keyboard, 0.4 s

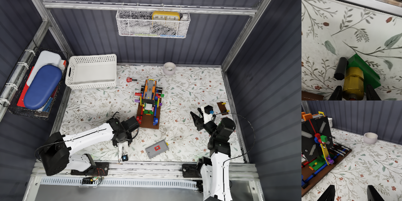R 253 782 365, -47 24 85, 88 1 48, 44. L -134 921 243, 1 100 4, -98 2 -20, 34. Camera 981, 1 88 48, 100 -2 0

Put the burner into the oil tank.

R> x1 L> r17 x1
